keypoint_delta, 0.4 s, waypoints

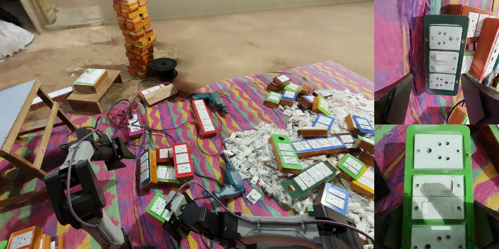R -61 726 223, -75 50 43, 49 -1 87, 81. L -282 704 456, 50 71 49, 74 -65 18, 70. Camera 816, -1 72 70, 100 2 0

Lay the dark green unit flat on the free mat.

R500500500509501515493500486 L510517497519478492522496497
